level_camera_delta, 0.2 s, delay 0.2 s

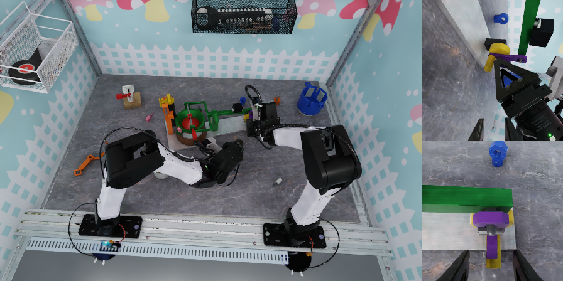R 178 785 607, -15 70 70, 98 0 21, 42. L 108 753 487, 43 33 84, 14 -95 29, 20. Camera 845, 1 83 56, 100 -1 0

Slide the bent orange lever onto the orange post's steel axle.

R514475466496501499501 L498433499500500500499
